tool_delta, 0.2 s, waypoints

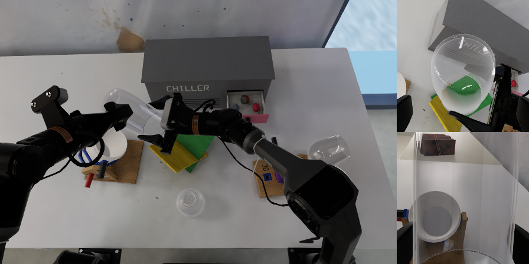R -158 616 338, -95 24 19, 17 -9 98, 84. L -216 508 286, 30 66 69, 86 -50 11, 99. Camera 852, -4 90 44, 100 4 0

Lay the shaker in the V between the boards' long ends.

R514522499489503506489 L512483483509503509492
